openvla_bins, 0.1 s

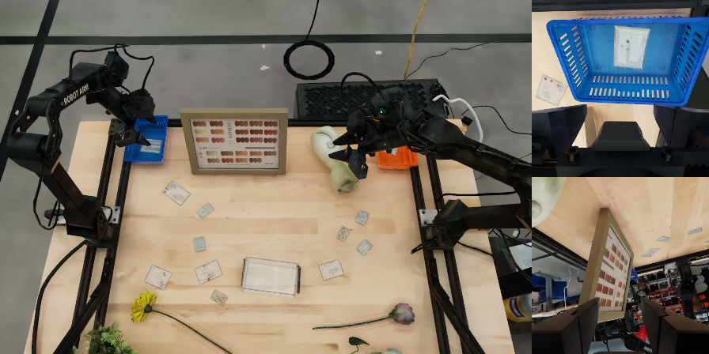R 172 -68 944, -76 15 63, -28 80 -54, 36. L -333 -129 1100, 43 47 78, 6 -87 49, 72. Camera 1047, -1 -40 -91

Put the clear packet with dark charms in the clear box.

130 130 126 130 130 130 115 126 128 130 130 124 131 234
